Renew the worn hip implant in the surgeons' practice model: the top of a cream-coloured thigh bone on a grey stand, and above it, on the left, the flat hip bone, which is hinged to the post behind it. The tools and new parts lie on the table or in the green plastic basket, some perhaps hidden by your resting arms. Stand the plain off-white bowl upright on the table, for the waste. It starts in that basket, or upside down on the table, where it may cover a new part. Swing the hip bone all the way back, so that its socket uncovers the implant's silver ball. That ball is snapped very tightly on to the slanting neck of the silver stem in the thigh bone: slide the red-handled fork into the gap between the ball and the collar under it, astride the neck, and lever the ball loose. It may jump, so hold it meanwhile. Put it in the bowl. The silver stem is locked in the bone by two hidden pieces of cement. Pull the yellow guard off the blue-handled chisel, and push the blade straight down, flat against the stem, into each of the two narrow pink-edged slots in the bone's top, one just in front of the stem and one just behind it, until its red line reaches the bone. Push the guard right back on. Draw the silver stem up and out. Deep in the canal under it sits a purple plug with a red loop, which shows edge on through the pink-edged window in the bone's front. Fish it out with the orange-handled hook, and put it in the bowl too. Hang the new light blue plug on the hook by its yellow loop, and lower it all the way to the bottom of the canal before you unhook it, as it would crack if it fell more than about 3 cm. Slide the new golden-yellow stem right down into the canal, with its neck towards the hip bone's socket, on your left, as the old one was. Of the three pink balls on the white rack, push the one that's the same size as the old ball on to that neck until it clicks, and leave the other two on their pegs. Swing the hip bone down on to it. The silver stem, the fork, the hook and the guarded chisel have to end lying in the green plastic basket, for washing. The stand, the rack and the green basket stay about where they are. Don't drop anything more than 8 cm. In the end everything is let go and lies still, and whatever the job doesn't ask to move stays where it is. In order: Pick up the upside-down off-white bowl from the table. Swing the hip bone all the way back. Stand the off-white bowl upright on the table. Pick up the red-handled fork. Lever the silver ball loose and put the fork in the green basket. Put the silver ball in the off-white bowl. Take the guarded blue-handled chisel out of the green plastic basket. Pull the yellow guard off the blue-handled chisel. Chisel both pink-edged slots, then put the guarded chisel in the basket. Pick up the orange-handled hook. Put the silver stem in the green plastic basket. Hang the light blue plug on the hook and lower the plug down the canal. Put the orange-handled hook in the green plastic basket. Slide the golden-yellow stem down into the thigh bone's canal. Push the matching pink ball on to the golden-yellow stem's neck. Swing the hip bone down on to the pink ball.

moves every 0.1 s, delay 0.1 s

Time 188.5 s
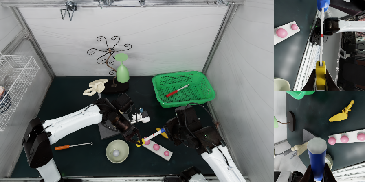C549 R533665337464577553542564435018 L504670320566558452523424439016

R494505500498499503490
R495504500498498503490
R496502500499499502490
R496501500
